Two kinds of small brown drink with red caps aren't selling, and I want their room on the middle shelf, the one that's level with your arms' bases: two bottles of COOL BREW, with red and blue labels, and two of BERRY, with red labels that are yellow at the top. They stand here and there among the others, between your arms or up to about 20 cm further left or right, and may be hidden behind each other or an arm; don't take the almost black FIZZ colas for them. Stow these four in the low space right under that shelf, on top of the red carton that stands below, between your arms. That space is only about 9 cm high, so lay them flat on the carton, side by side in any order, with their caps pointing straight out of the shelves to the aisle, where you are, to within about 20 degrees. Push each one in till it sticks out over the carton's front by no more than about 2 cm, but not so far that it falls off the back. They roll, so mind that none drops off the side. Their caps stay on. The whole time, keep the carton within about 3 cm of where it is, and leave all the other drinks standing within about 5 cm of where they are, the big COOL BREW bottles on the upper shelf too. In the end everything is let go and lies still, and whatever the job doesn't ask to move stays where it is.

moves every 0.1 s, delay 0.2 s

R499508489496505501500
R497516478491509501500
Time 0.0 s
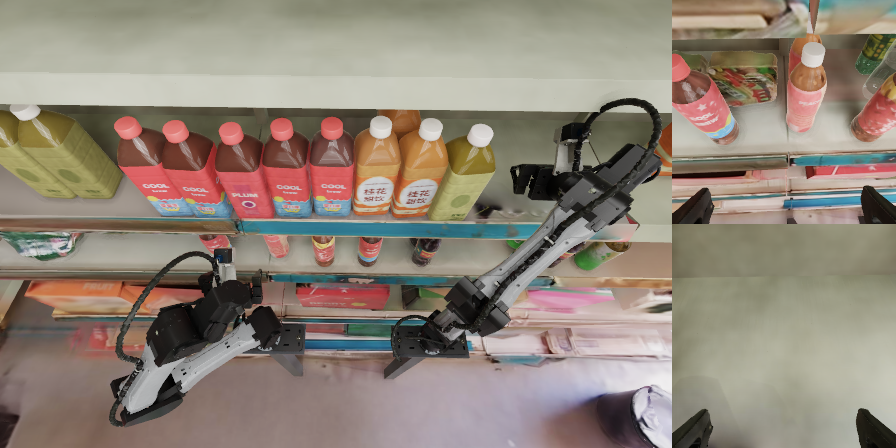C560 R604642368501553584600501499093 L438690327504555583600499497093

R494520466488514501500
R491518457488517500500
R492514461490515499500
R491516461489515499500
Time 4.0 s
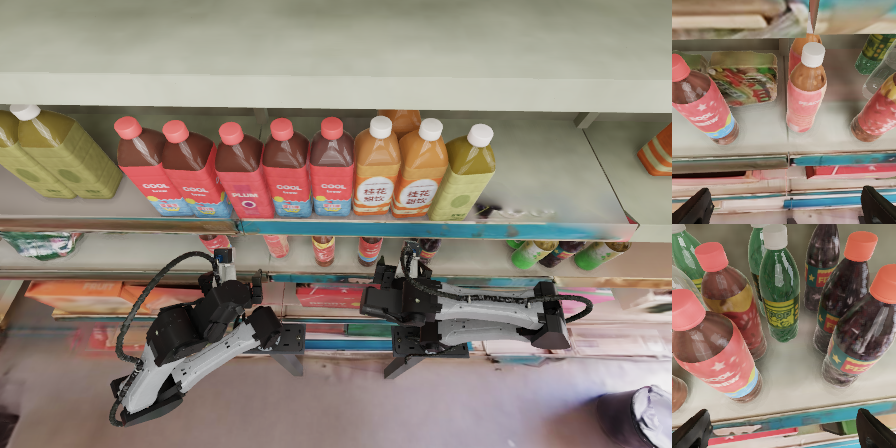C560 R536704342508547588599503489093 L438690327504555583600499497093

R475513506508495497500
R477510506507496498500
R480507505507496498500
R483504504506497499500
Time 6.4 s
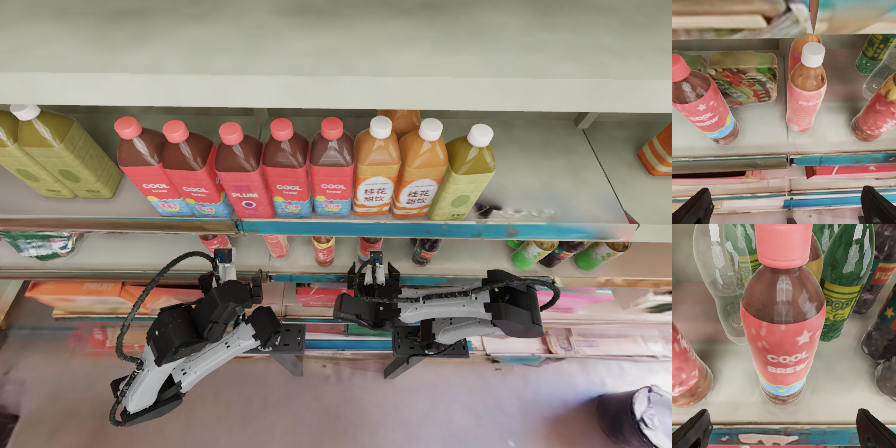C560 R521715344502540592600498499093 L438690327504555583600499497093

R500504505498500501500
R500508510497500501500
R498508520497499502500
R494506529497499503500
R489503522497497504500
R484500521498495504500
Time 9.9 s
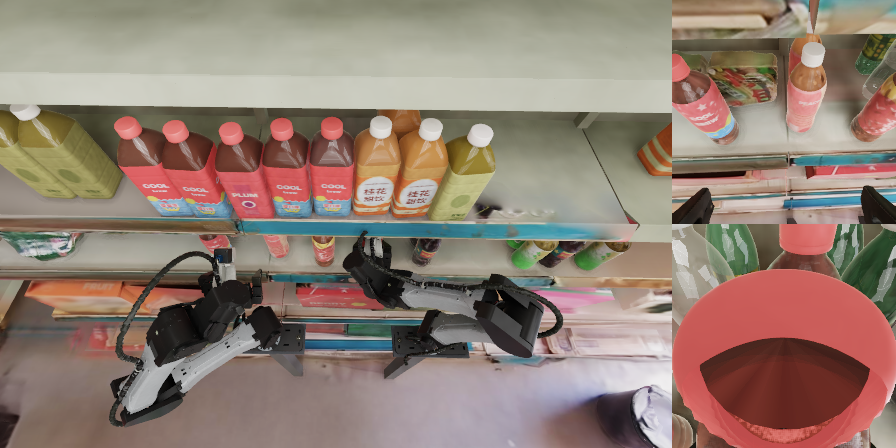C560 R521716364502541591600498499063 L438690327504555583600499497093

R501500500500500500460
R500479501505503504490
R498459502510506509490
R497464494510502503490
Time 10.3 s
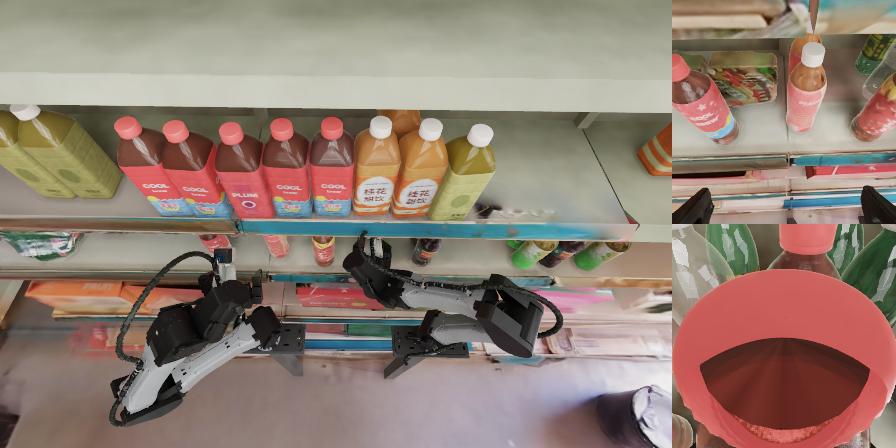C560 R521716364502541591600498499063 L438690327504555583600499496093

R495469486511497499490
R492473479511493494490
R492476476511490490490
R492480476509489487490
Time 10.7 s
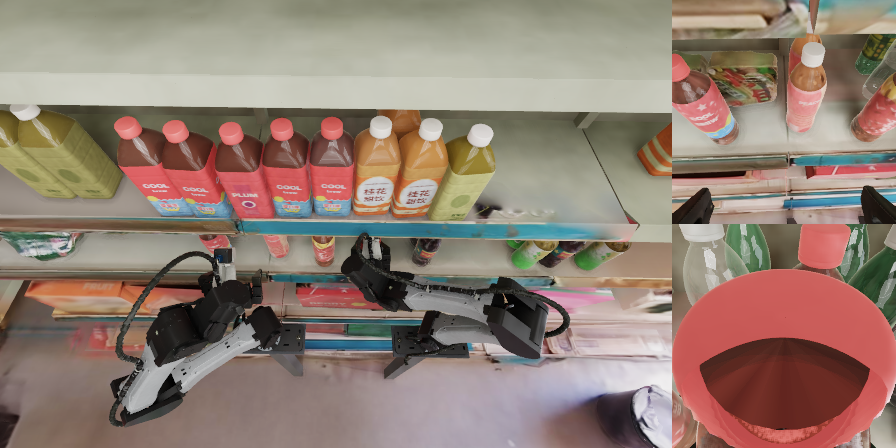C560 R517712358495540592600494508063 L438690327504555583600499496093

R492482476508488486490
R492486478507487486490
R490487478506486486490
R490488479506486487490
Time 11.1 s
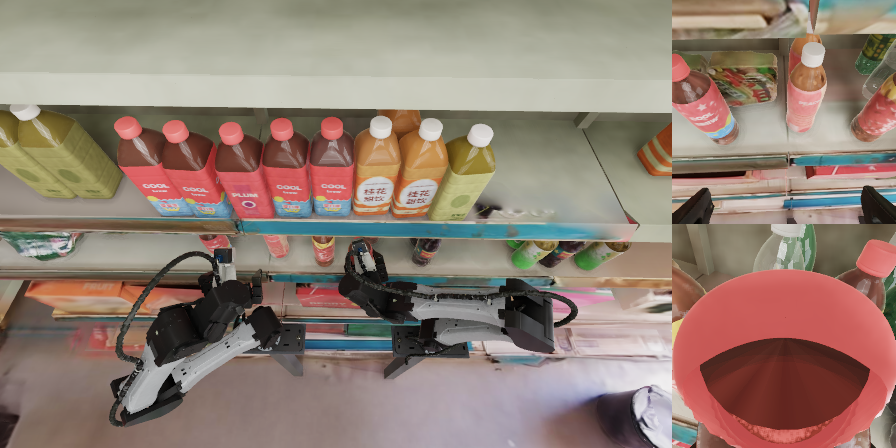C560 R512712348483541590593477528063 L438690327504555583600499496093

R490489479506485486490
R489492480505485486490
R489495481504485486490
R489499481504485486490
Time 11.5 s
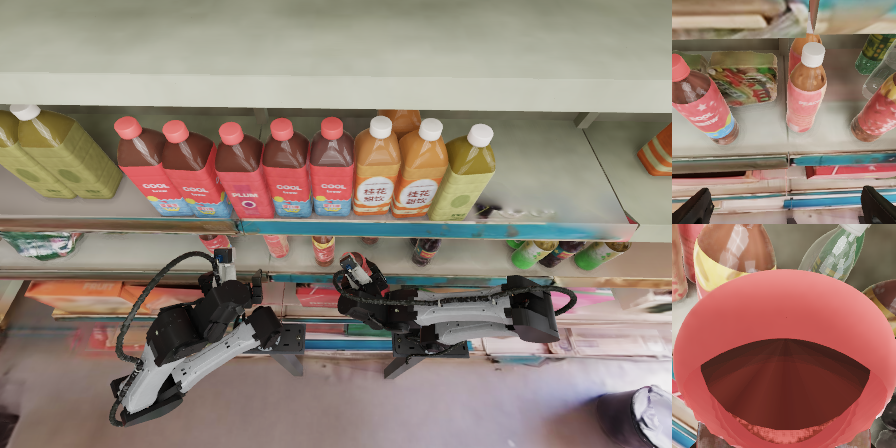C560 R509714340474545585580460545063 L438690327504555583600499496093

R489501481503484486490
R489505481503483485490
R490508481503483485490
R489511481503482485490
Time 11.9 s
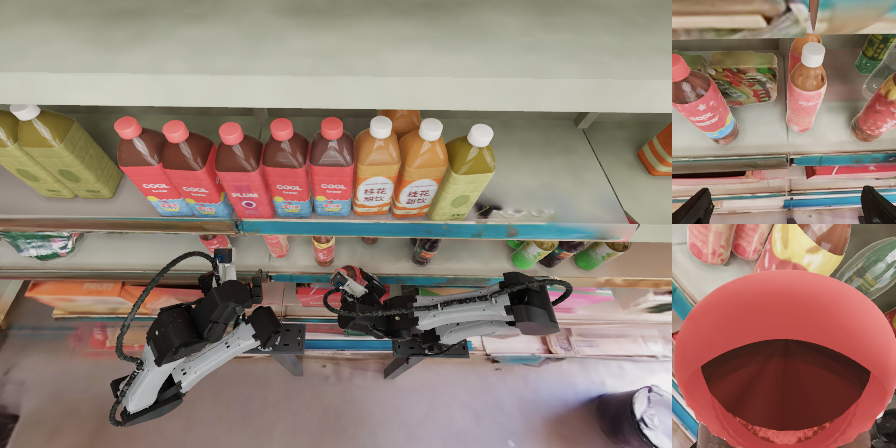C560 R507719333467552579561448560063 L438690327504555583600499496093

R488513481502482486490
R490516482502482485490
R492519483503482485490
R494522485503481484490
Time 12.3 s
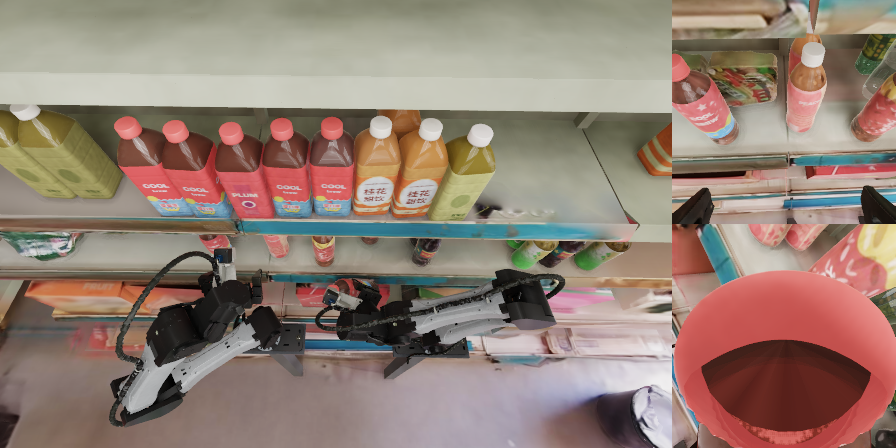C560 R504724326462560570538441571063 L438690327504555583600499496093

R495523486503481484490
R495523489503481485490
R495523489503481485490
R496523491503481485490
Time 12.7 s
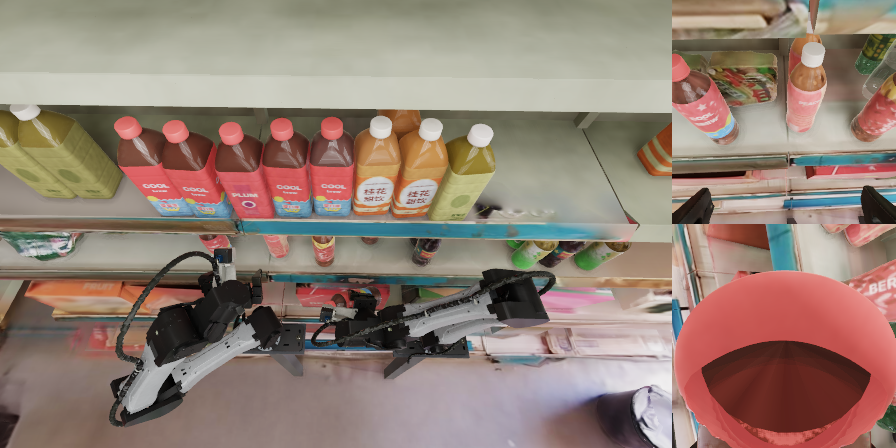C560 R504734321463570562511437577063 L438690327504555583600499496093

R496523492504480485490
R496523494504480485490
R497523496504480485490
R497522498504479485490
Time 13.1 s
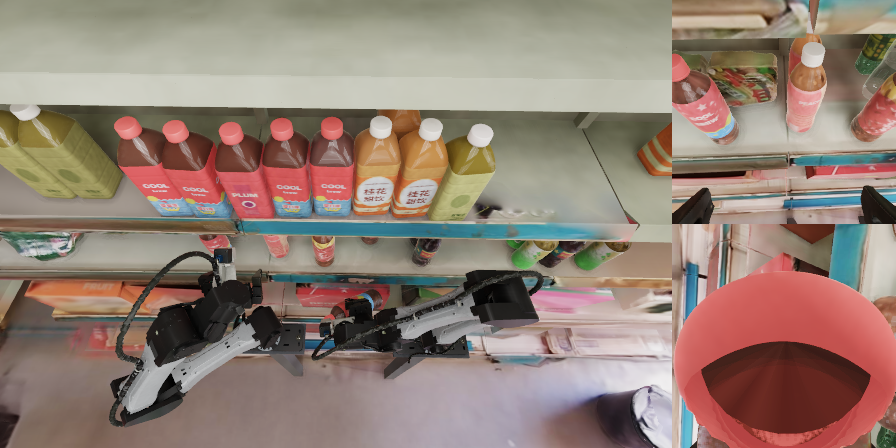C560 R505743317466577554483439577063 L438690327504555583600499496093

R498520501504479485490
R499519504504479485490
R499519505504479485490
R498518507505479485490
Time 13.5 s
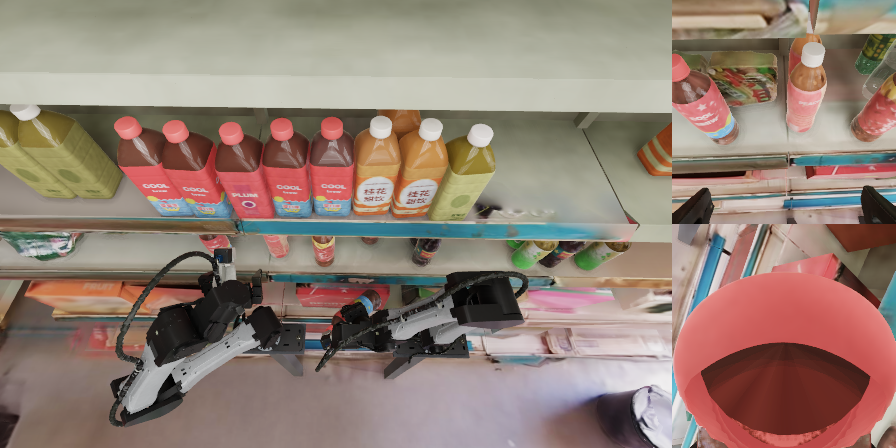C560 R506751316470583547457445572063 L438690327504555583600499496093

R497517509505478485490
R497514513505478484490
R497512516506478485490
R496509520507478484490
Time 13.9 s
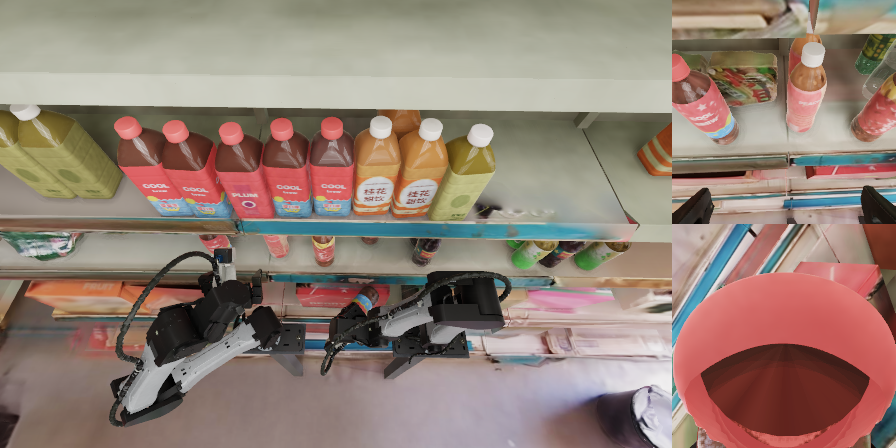C560 R507757317478588542435455561063 L438690327504555583600499496093

R496508522508477484490
R498506527509478483490
R501505530509478482490
R503504533510478480490
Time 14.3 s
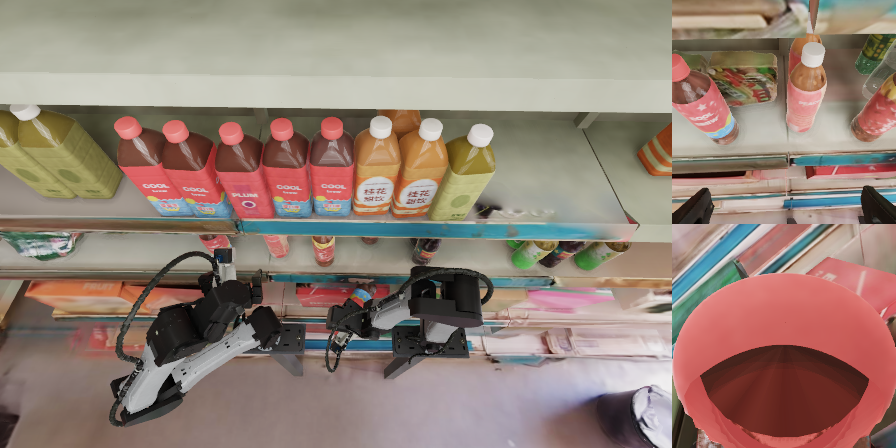C560 R509762323486590541417467545063 L438690327504555583600499496093

R503503534510478479490
R499502539510478480490
R497500544511477480490
R497502546510481485490
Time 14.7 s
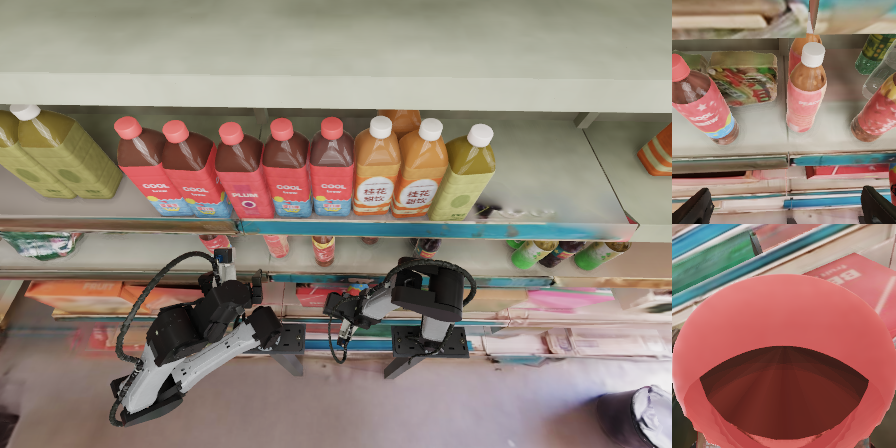C560 R509764331495591541405482527063 L438690327504555583600499496093

R498503543508485489490
R500502532507490492490
R504504517504493493490
R506504508502496495490
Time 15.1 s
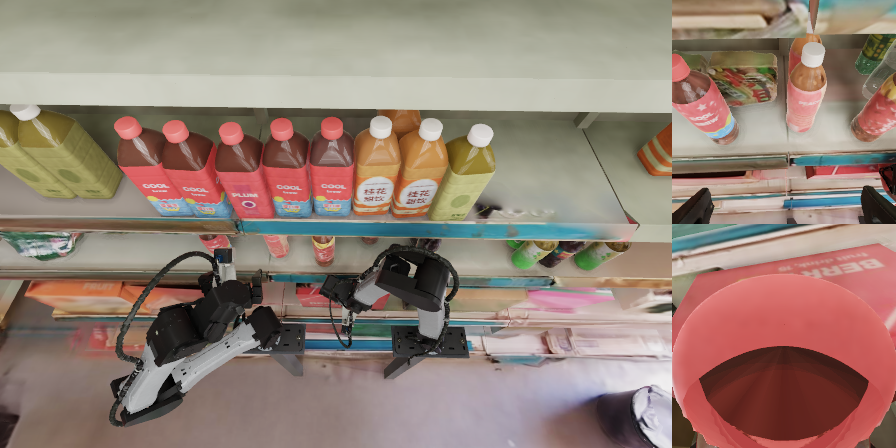C560 R509767342499591542401494512063 L438690327504555583600499496093

R508505505501499496490
R509506503501500496490
R509506501500500496490
R510506500500500497490
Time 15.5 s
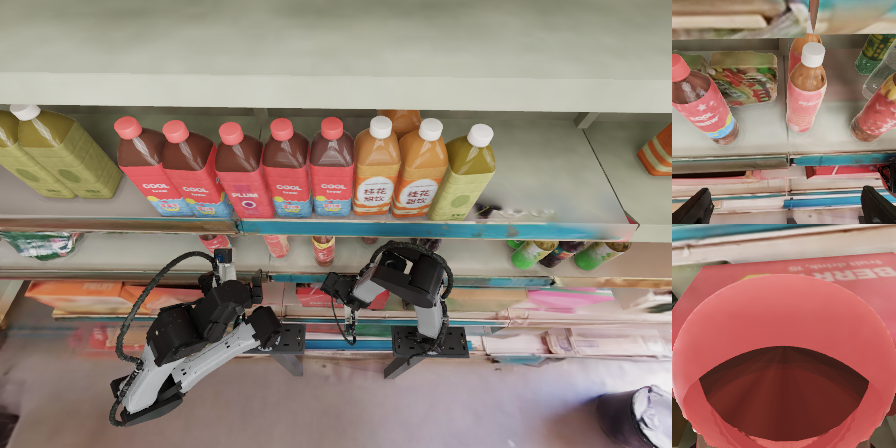C560 R511769342501591541400497508063 L438690327504555583600499496093

R510506500500500497490
R512507500500500496490
R514508498499500495490
R513506499500501496490
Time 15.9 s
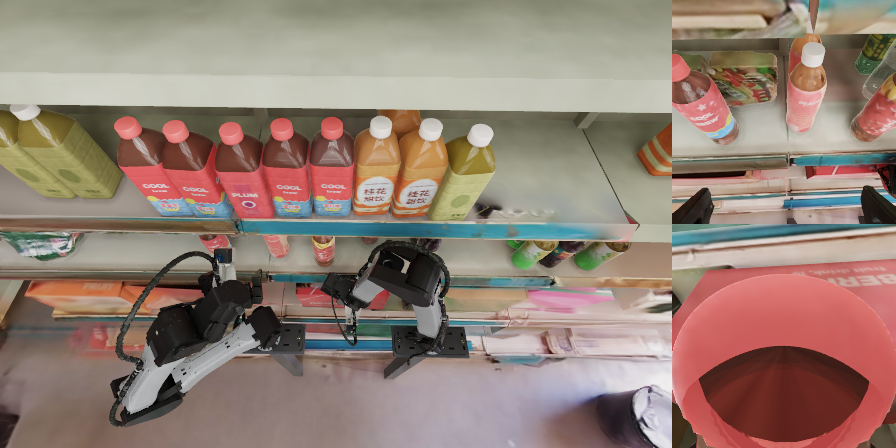C560 R511770341502592539400498507063 L438690327504555583600499496093

R512504500501501497490
R511502501501501497490
R511502501501501497490
R511502501501501497490
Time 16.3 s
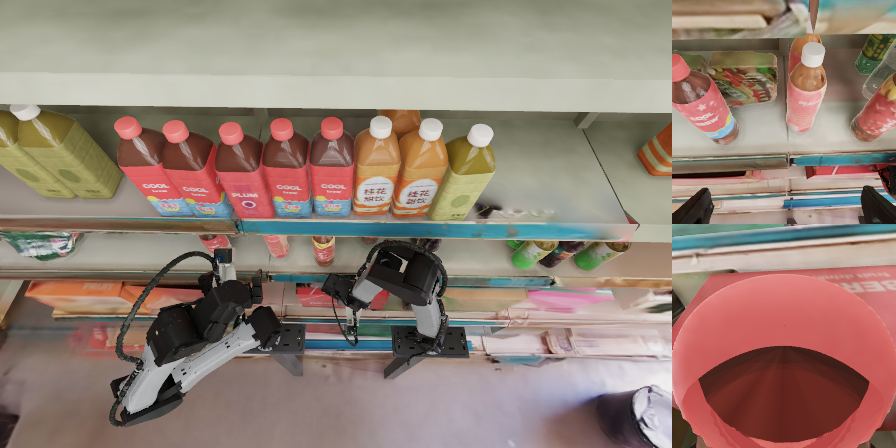C560 R512771341502592539400499507063 L438690327504555583600499496093

R511502501501501496490
R510502501501501496490
R510502501501501497490
R508501501501501497490
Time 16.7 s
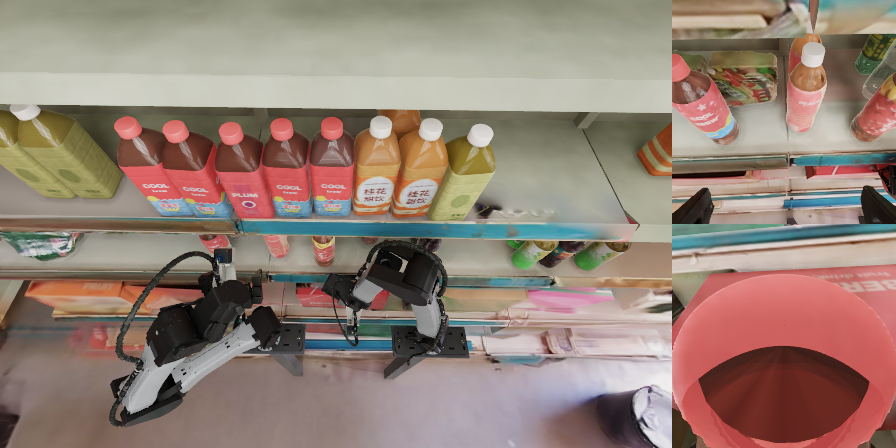C560 R512771341502592539400499507063 L438690327504555583600499496093

R507501500
R504501499
R503501499
R502500499
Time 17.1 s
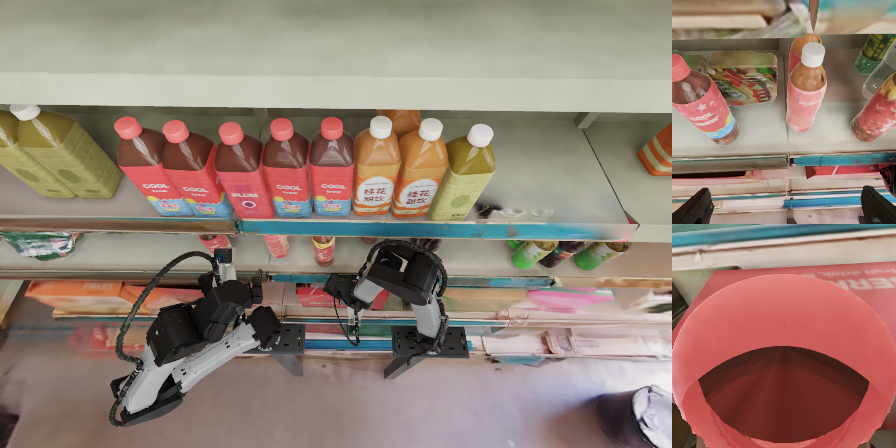C560 R513771341504592540400500508063 L438690327504555583600499496093

hold
hold
hold
hold
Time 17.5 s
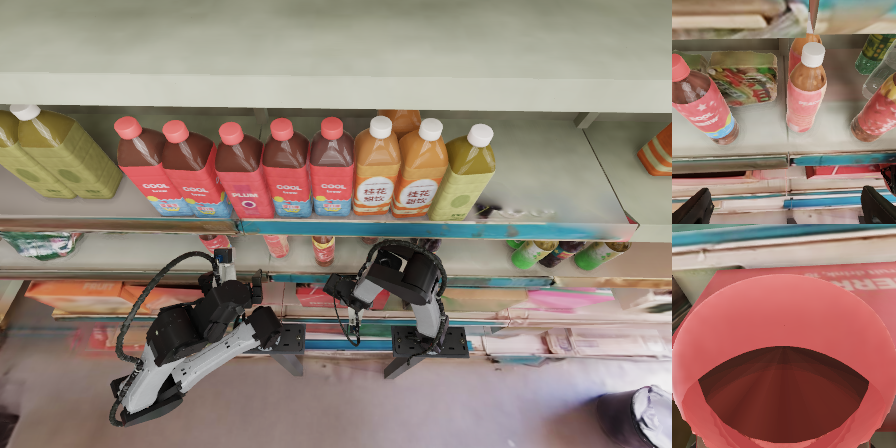C560 R514771341505592540400501508063 L438690327504555583600499496093

hold
hold
R499500499500500500531
R499500499500500501531
R499500499500500501526
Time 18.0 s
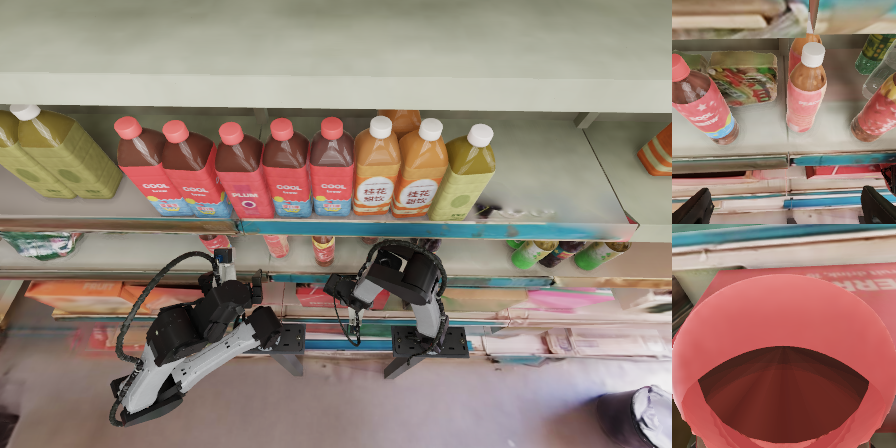C560 R514771341505592540400502508066 L438690327504555583600499496093

R497501498
R496501498
R496501498
R497501498
R497501499
R497501499
R493504493503500500500
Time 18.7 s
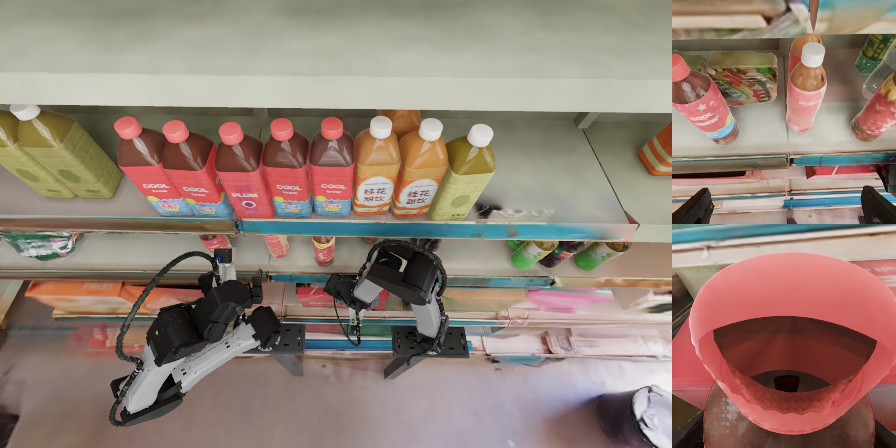C560 R515771342505591541400502509092 L438690327504555583600499496093

R490507488508501499500
R494513477514501495500
R501517470518503492500
R504509473522504494500
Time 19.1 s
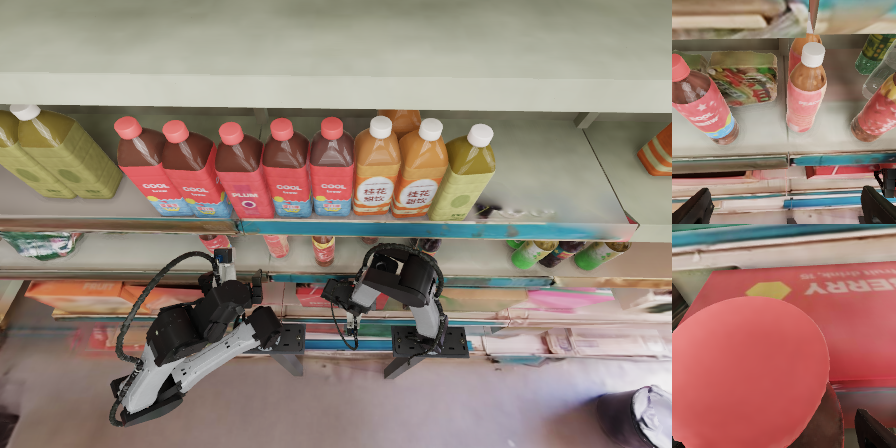C560 R511773337505589545400502507092 L438690327504555583600499496093

R505500479525505497500
R507488486526505500500
R509483488526503500500
R513481493523503499492
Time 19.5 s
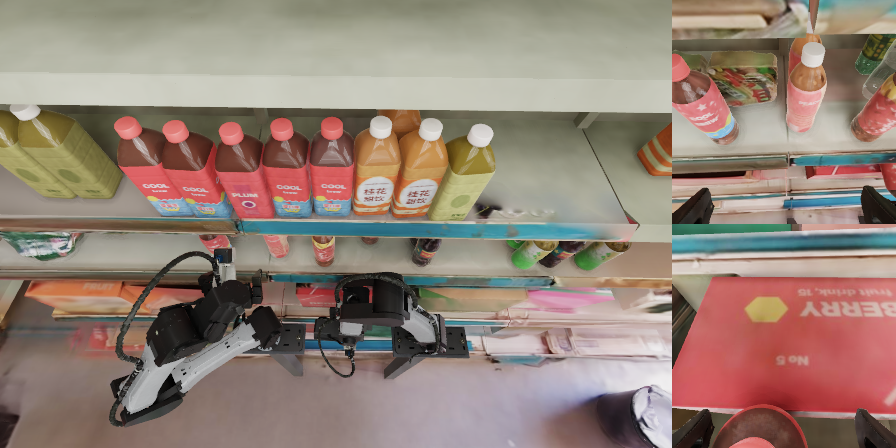C560 R509776326506579562400503506092 L438690327504555583600499496093

R515482498520502498492
R516488503513503497460
R516494505507502496460
R515496517506501496460
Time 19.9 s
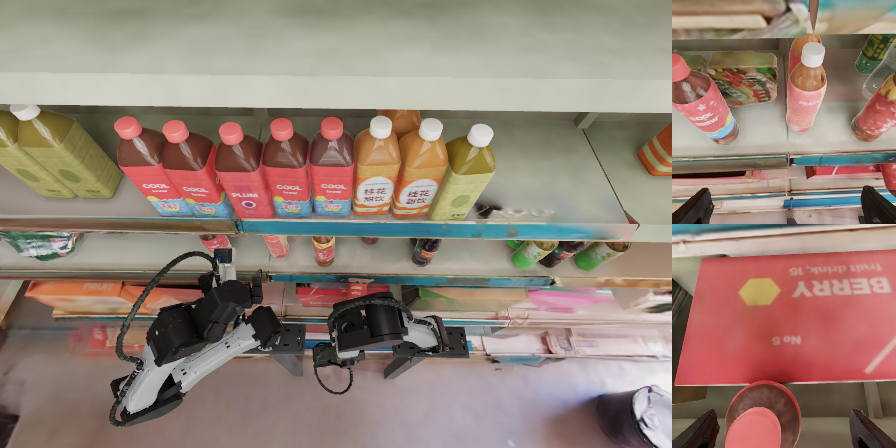C560 R509772323504568574400498507068 L438690327504555583600499496093

R514495528506499496460
R510496538504497497462
R506498543502495497472
R502499533502495496472
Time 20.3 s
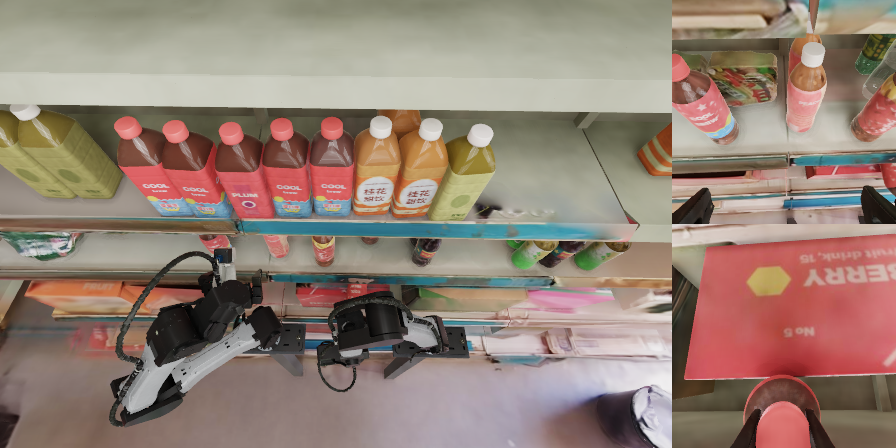C560 R512772327505566575400497509029 L438690327504555583600499496093

R501500528502493496472
R501501524501492495490
R501501526501493496490
R500501522500495496490
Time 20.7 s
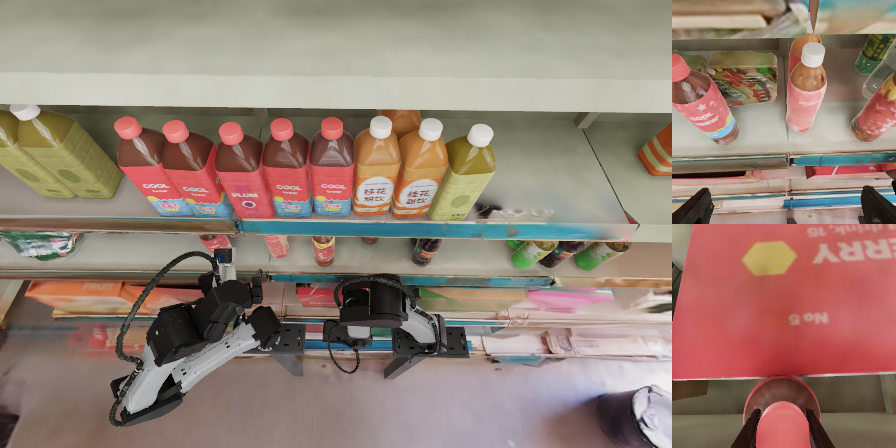C560 R515772337503566575400498507029 L438690327504555583600499496093

R499501518500495496490
R499501515501495496490
R500500513501496496490
R500500513502497496490
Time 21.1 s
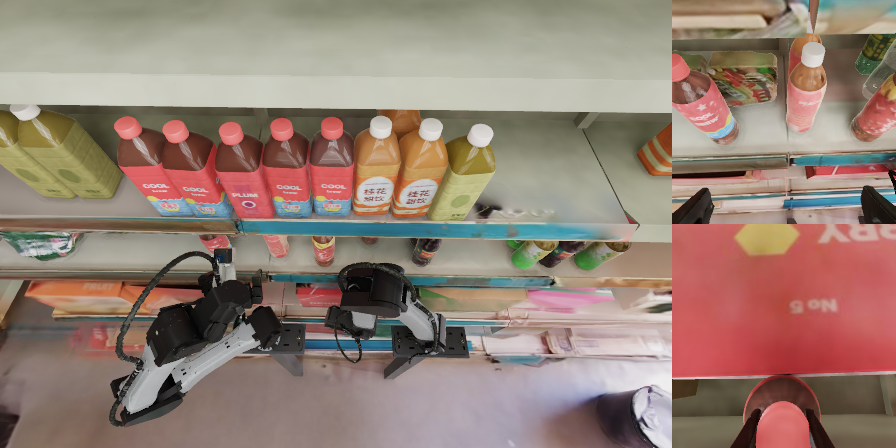C560 R515771343502566575400499504029 L438690327504555583600499496093

R500500512502498496490
R500499513502498497490
R500499512503498497490
R500499510503498497490
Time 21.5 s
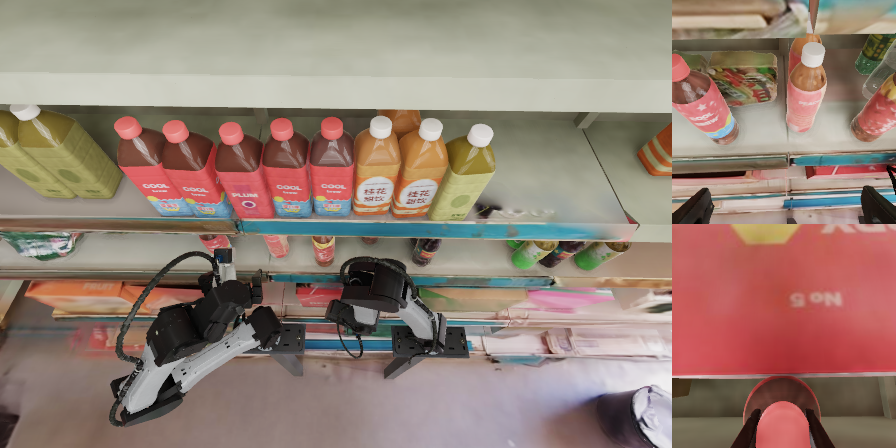C560 R515771345502567574400500503029 L438690327504555583600499496093

R501500507503498497490
R501499505503499497490
R501499505502499498490
R501499505502500498490
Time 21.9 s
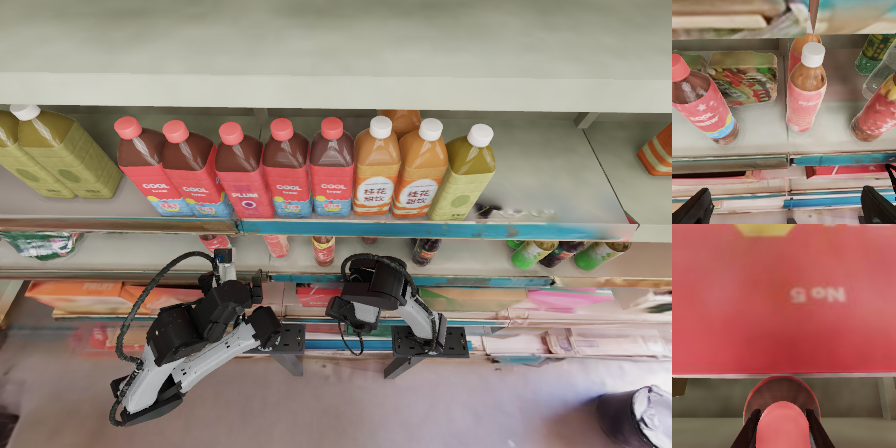C560 R515771346501567574400500501029 L438690327504555583600499496093

R501499505502500498490
R501499504502500498490
R500499503
R500499503
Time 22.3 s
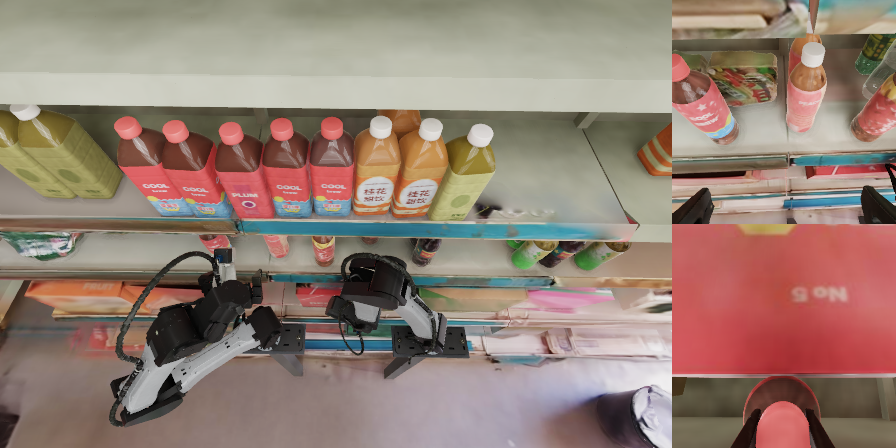C560 R515772347501567575400501501029 L438690327504555583600499496093

R500499503
R500499502
R500499502
hold
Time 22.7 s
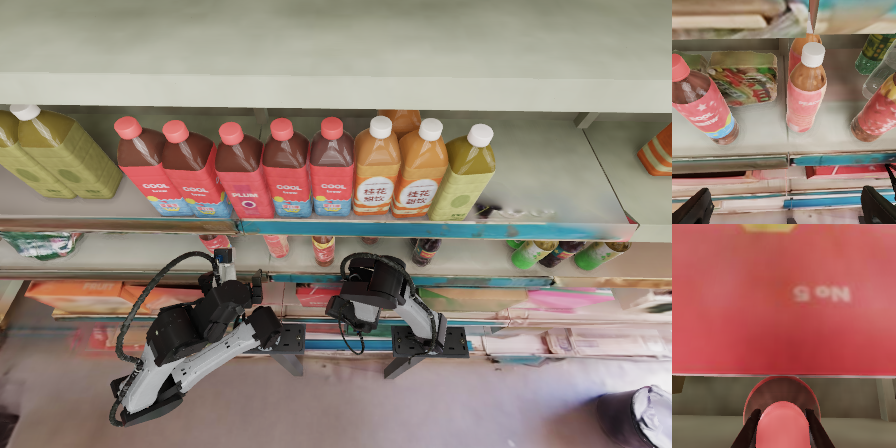C560 R515772347502566575400502500029 L438690327504555583600499496093

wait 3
R501499500501500500528
R501499500501500500528
R501499500501500500524
R501503497
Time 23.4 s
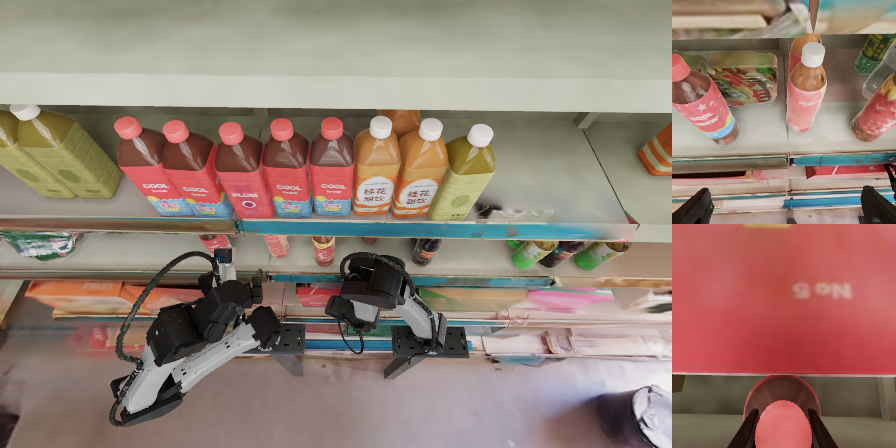C560 R514771348502564577400502502054 L438690327504555583600499496093

R502504496497499499500
R502504495497499499500
R502504496497499499500
R502502492498499498500
R503500488499499497500
R507498484
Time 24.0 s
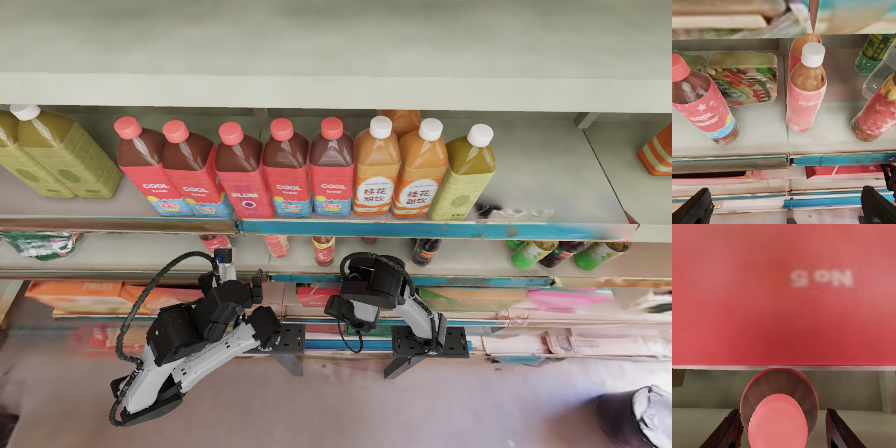C560 R514770349502563577400502502055 L438690327504555583600499496093

R508495481499500499500
R508487481499504506500
R505478482499508513500
R501473485500511520500
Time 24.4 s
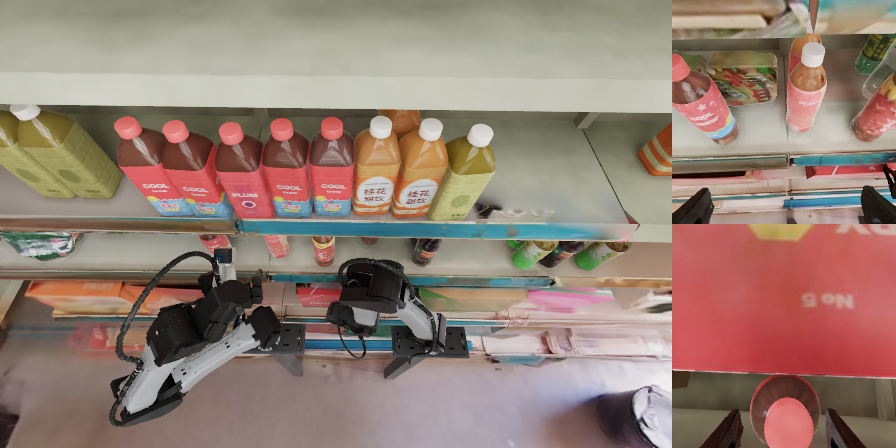C560 R516771343503565576400504500055 L438690327504555583600499496093

R501473489501513523500
R502476492501513524500
R501478494502514525500
R497478496502513527500
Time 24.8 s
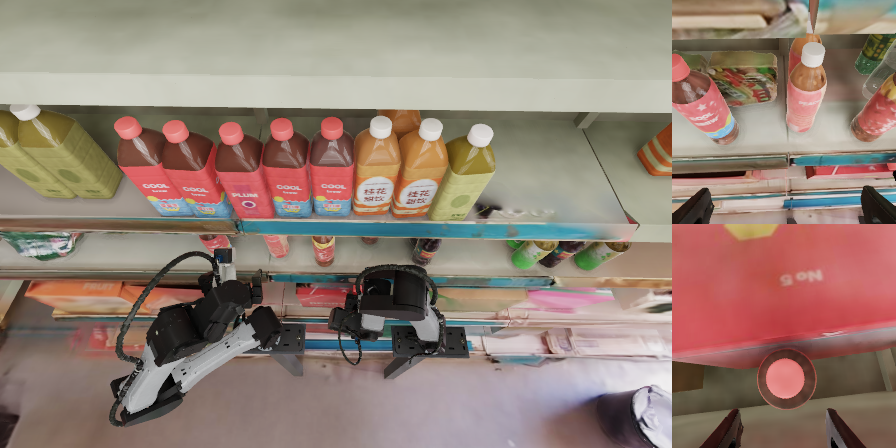C560 R516763339496565576402483510055 L438690327504555583600499496093

R494478498502513528500
R494478499502513529500
R493477500502513529500
R493477501502513530500
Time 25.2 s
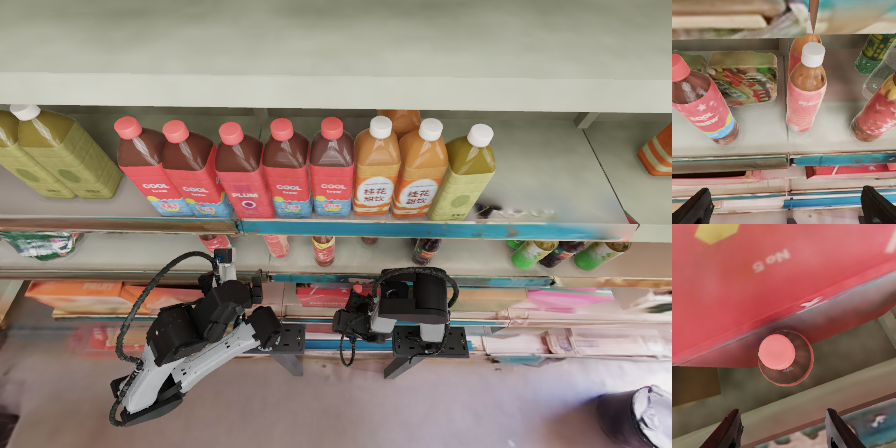C560 R516758338491562578410461521055 L438690327504555583600499496093

R493476502502514531500
R493476503502514531505
R493476504502514531505
R493476505502514531508
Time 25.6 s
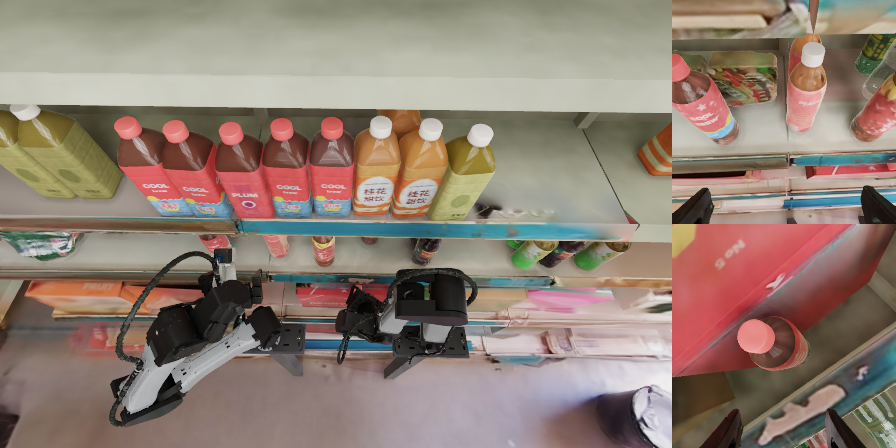C560 R515753338486558580426440530057 L438690327504555583600499496093

R494476506502514532506
R494476507502515532509
R494475508502515533506
R494474509502515533508
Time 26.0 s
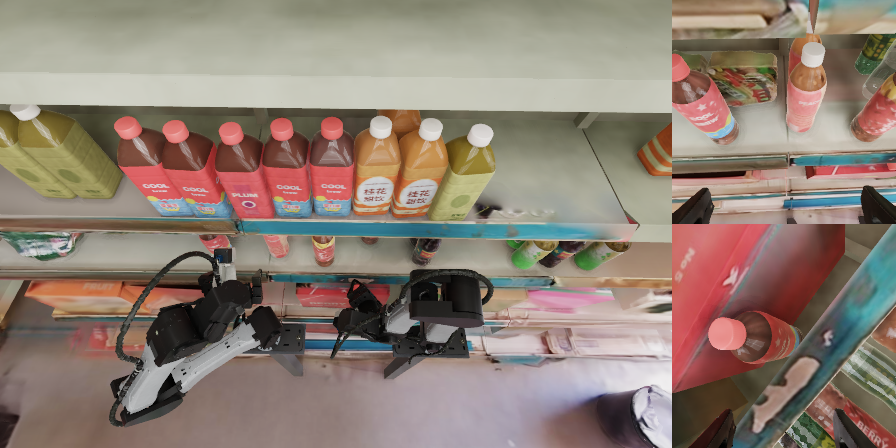C560 R515748339482553583444425536066 L438690327504555583600499496093

R495473509502515533506
R496473511502515533509
R496473511502515534506
R497473512502515534508
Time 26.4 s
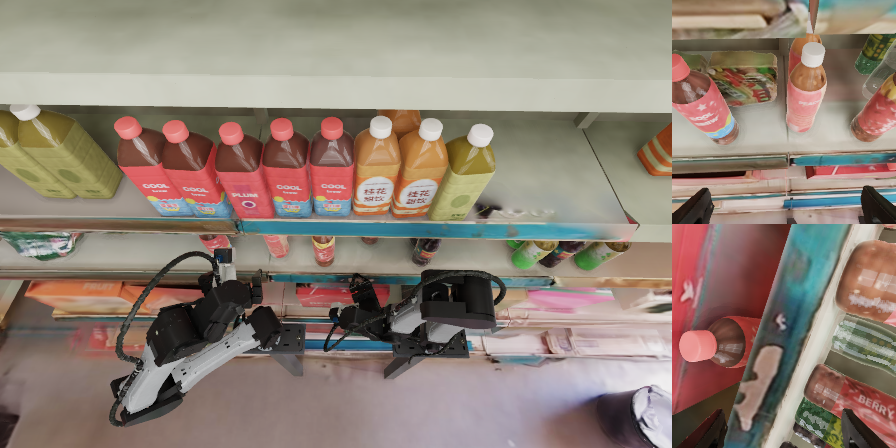C560 R514743341480547586470414540076 L438690327504555583600499496093

R497472512502515534506
R497472512502515535509
R497472513502515535506
R498472513502515535505
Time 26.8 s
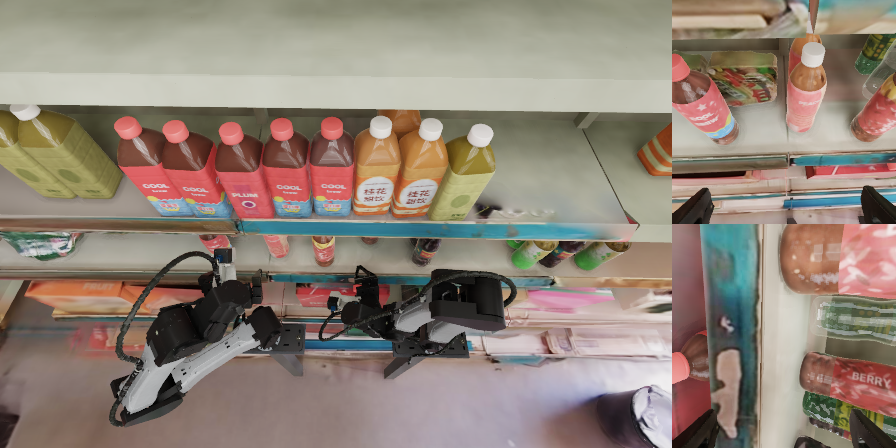C560 R514737344480540589502409541088 L438690327504555583600499496093

R499471514502514535500
R499470514502514536500
R500471514502514536500
R501472514502514536500
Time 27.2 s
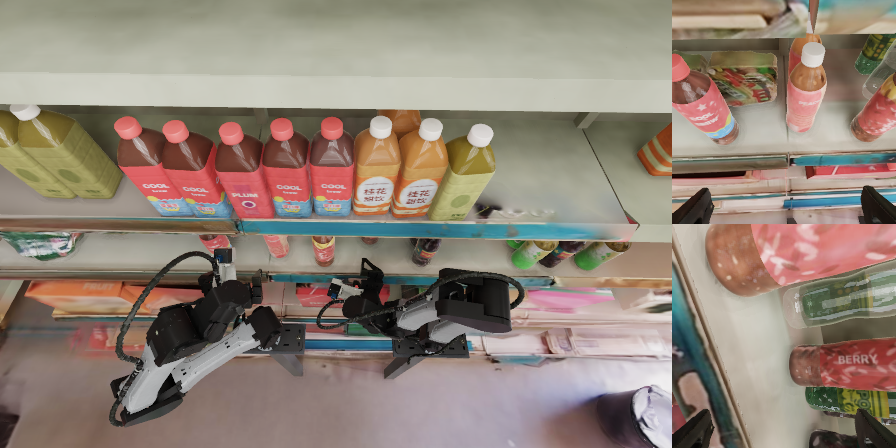C560 R514732348482534592531413538092 L438690327504555583600499496093

R502472514502513536500
R502471514503513537500
R502471514503513537500
R503472514503513537500
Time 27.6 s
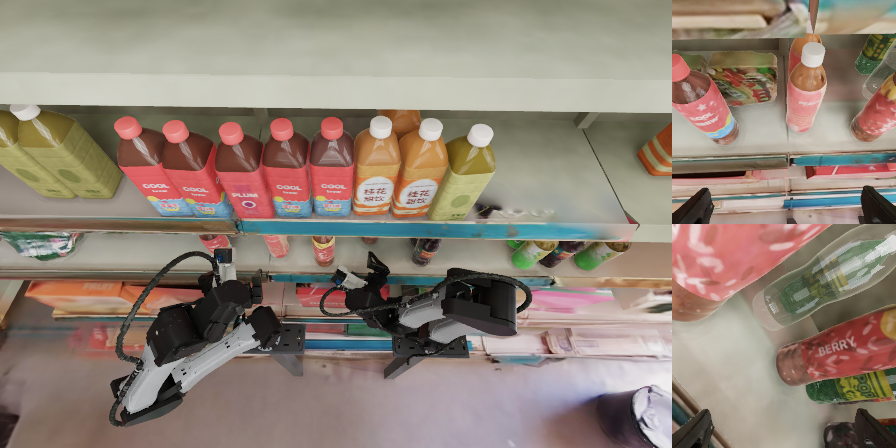C560 R516727352486529595557424532092 L438690327504555583600499496093

R505472515503512537500
R505471515504512538500
R504470515505511538500
R504471514505511538500
